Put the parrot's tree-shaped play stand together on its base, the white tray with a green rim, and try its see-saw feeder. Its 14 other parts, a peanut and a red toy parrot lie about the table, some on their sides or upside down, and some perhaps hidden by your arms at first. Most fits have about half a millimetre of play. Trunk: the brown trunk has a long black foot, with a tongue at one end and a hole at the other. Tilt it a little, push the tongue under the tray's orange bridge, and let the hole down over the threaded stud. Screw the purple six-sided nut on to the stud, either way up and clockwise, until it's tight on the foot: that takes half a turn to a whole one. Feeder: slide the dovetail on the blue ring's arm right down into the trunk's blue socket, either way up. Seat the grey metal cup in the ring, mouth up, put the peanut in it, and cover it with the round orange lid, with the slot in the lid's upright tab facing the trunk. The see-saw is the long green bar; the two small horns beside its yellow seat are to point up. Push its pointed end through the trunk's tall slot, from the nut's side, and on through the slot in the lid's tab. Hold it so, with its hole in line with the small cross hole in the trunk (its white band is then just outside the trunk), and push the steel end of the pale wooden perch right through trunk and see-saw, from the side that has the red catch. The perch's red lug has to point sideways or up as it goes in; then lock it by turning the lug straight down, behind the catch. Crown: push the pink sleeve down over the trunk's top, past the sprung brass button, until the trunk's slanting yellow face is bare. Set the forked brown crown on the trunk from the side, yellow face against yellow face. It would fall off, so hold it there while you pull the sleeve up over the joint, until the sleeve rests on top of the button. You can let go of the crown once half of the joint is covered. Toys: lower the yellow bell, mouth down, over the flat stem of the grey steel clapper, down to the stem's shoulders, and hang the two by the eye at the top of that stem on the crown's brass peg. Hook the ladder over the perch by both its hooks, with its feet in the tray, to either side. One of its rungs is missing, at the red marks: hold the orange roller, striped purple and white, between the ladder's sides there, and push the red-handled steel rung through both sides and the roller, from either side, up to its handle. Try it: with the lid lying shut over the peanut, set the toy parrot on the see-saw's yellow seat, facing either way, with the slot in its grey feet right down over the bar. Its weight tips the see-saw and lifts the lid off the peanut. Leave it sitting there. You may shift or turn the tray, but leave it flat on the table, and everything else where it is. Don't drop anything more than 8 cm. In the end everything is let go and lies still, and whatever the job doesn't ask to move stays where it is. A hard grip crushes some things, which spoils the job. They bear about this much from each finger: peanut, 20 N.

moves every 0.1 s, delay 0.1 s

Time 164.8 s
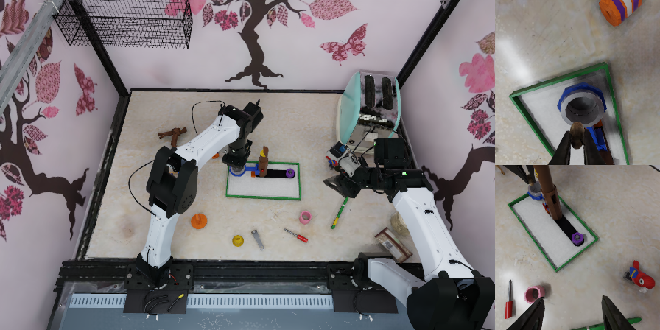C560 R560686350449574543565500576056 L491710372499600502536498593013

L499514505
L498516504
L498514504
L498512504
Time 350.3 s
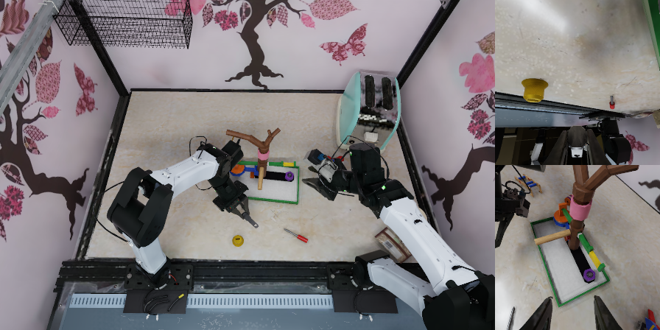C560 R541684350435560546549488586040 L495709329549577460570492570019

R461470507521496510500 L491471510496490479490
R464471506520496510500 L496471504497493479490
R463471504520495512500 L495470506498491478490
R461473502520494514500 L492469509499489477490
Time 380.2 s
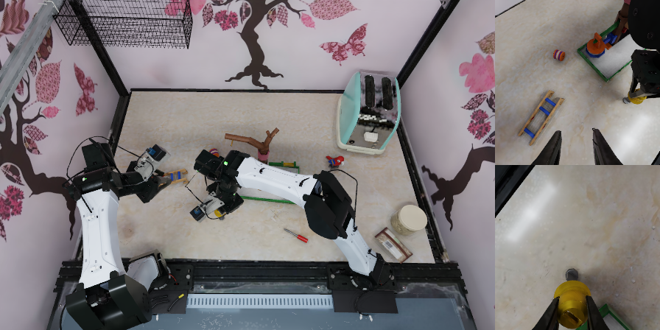C560 R477713332478596485434496575026 L440681345550571549570499429031

R501507499
R501507499
R501507499
R501505499
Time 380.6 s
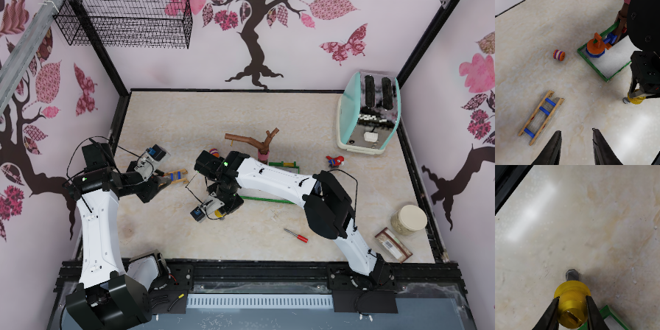C560 R477713332478596485434496575026 L440681345550571549570499429031

R500503500
hold
hold
hold
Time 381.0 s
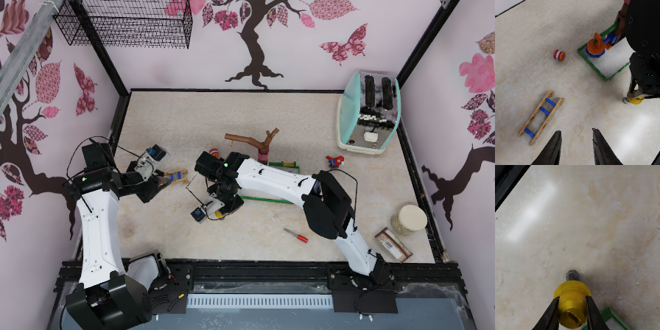C560 R477714332478596485434496575026 L440681345550571549570499429031

R500500499
R499500499501500499490
R499501499
R499502499
R499502499
R499502500
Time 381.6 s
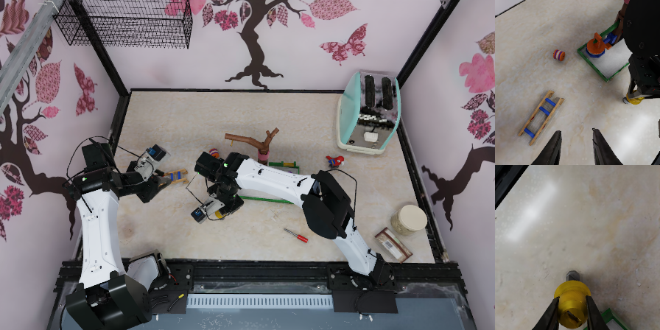C560 R477715332478596485434497575026 L440681345550571549570499429031

R500503499
R500504499
R500503499
hold
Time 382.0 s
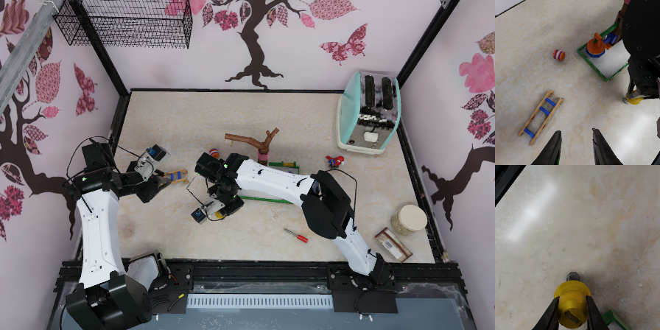C560 R477716332478596485434497575026 L440681345550571549570499429031

hold
hold
hold
R500502500
R500504500500500500490
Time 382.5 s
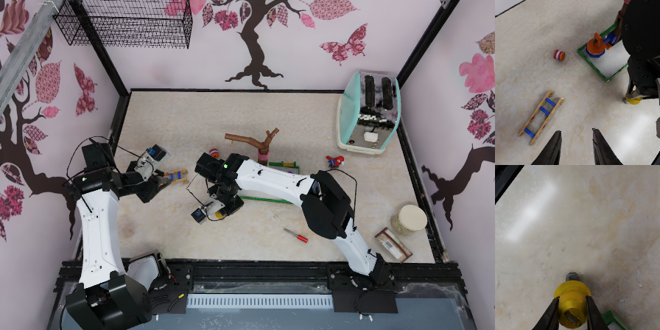C560 R477716332478596485434497575026 L440681345550571549570499429031

R500506499
R500508499
R499509500
R498509500
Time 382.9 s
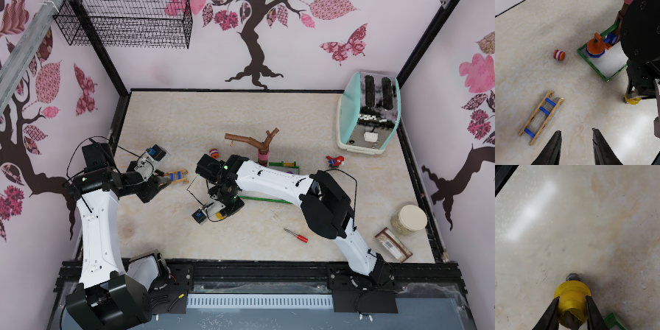C560 R477718332478597485434497575026 L440681345550571549570499429031

R498507500
R499507500499501501490
R499508499
R499506499
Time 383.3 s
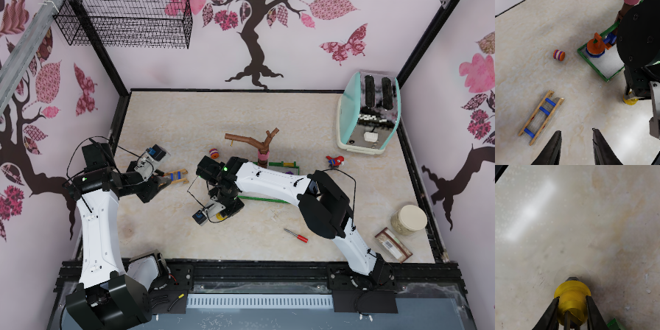C560 R477721332478597485434497575026 L440681345550571549570499429031

R498506500
R498506500
R498506499
R499508499
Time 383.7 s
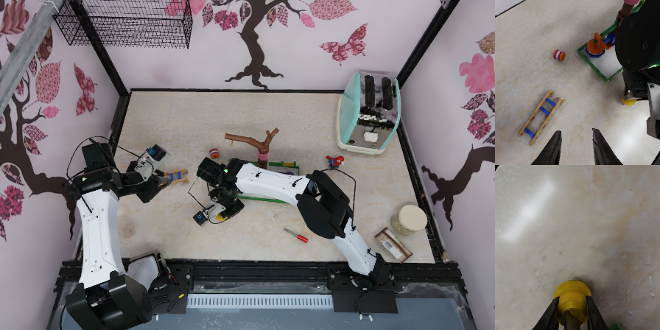C560 R477723332478596486434496575026 L440681345550571549570499429031

R499508499
R499506499
R499503499
R498501499
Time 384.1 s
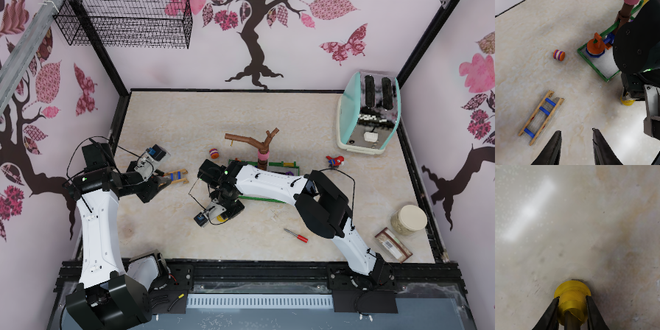C560 R477725332478596485434496575026 L440681345550571549570499429031

hold
hold
R499500499499501500526
R499500499499501500526
R499500499499501501523
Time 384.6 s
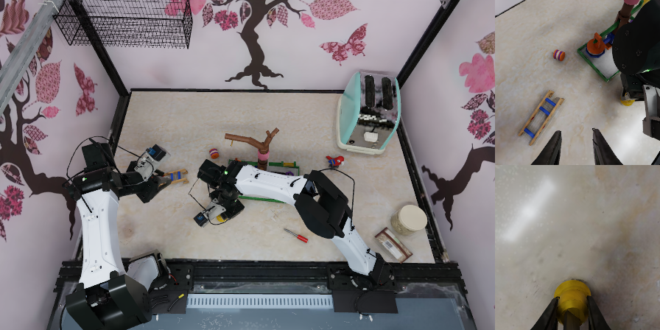C560 R477725332478596485435497576037 L440681345550571549570499429031

hold
hold
hold
hold
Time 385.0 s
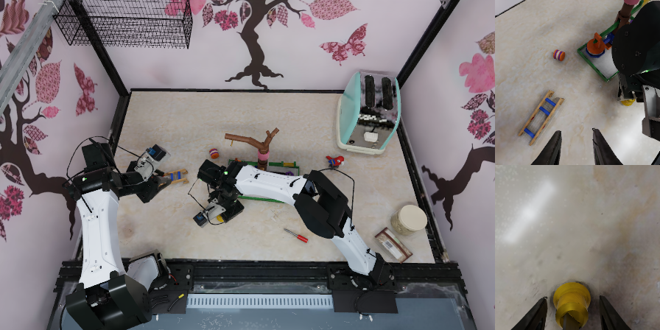C560 R477725332477596485435497576051 L440681345550571549570499429031

R504490502
R507482504501500500500
R513472506501503501500 L507505498500505500508
R518461508501506502500 L513510496499510501508
R525452512501510505500 L519516493499515501505
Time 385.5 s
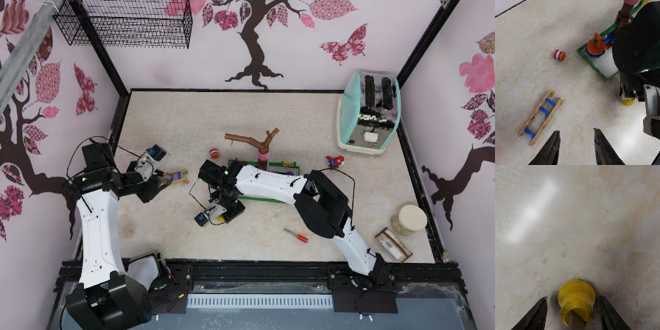C560 R479725332479596484436499577051 L441681345550571549569500428036

R530447512501514506500 L524522490498519501500
R523460508501511505500 L518519491498515500500
R523465507500513505500 L519520490498516500500
R526469506499515506500 L522521489499518500500
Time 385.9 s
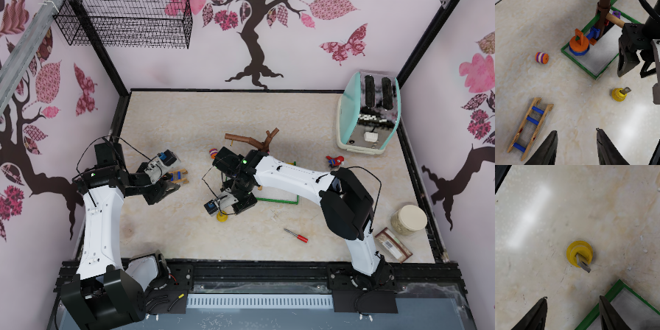C560 R487713335473595488446495584051 L446685344556573540558500419039

R523474505499513505500 L520519489499516499500
R523468510501514507500 L521520488499518499500
R522465510501515509500 L523521488500520499500
R529467509500517508500 L529526486499523499500
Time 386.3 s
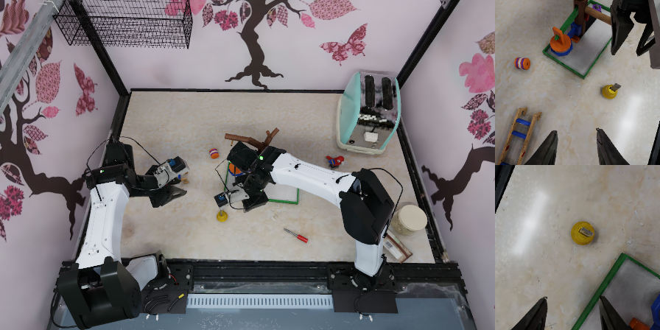C560 R495708336469594489458497591051 L452690341561573529544499410039

R531466511501519509500 L530528485499524499500
R529467511501519509500 L529527488501524499500
R529470510501518509500 L528526490503524499500
R530471511501519509500 L528528488502523498500
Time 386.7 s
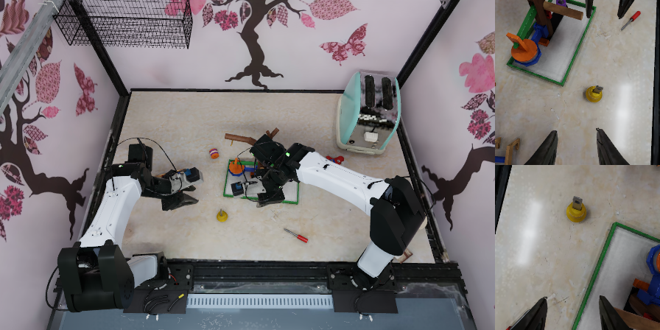C560 R507701338462593494476496597051 L461697338567573512521498402039

R532472511502519509500 L528531485500521498500
R535472512502520510500 L527535484499518498500
R536472512502521510500 L526538485499515498500
R537474513502522511500 L517527490500510498500
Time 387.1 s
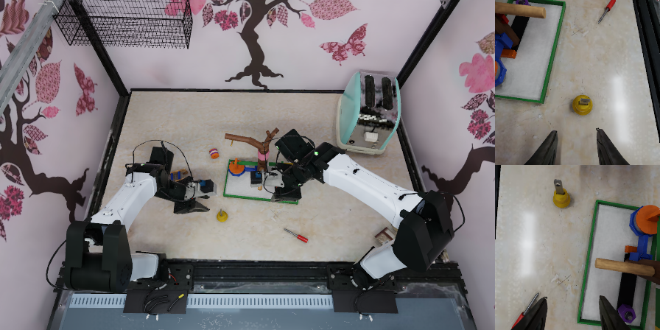C560 R519695341456590502497496600051 L469707334568573498500497400039

R538477513502522511500 L510515496501505498500
R525482509503515508500 L504504499502502498500
R525484510503515508500 L503503496
R528485511503516509500 L502503494
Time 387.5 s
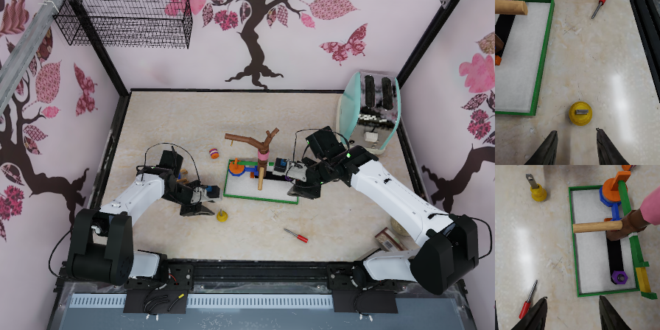C560 R531691344451586513519497598051 L472711334569573495494499400039

R525487509503514508500 L501504492
R528485510505515508500 L501503493
R529485511505516509500 L501502495
R524488509504513507500 L501500497
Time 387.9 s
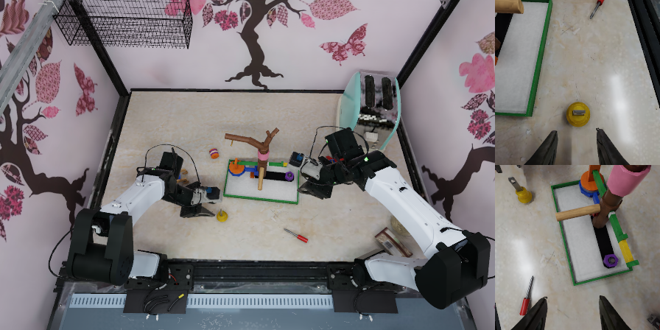C560 R540689346449583521535499594051 L472712333569572494494498400039

R525488510505513507500
R522489509505511507500
R525490509505513507500
R517489508505509505500
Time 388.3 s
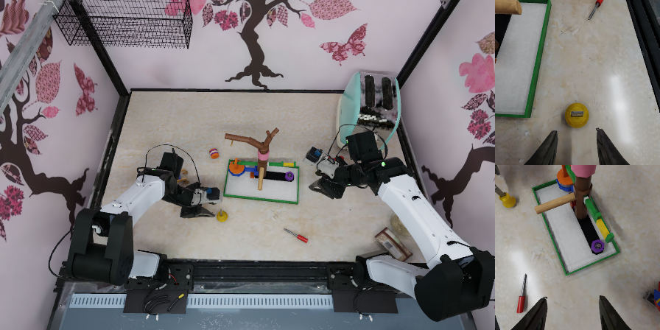C560 R550689347448581529550501587051 L473712332569572494493498400039

R512489507506507505500
R511490506506506504500
R514491506506507504500
R512490506506506503500
